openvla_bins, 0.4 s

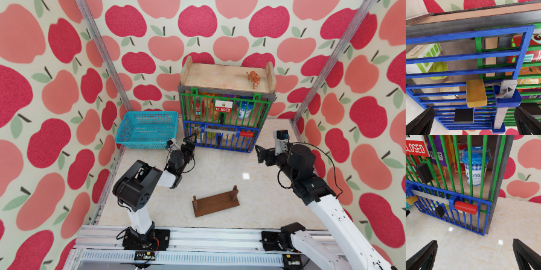R 275 44 708, -22 -50 84, 97 -18 15, 93. L -48 32 884, 39 -70 60, 13 -60 -79, 92. Camera 867, 0 -62 -78

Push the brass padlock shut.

128 128 128 128 128 128 255 134 125 125 127 133 118 255
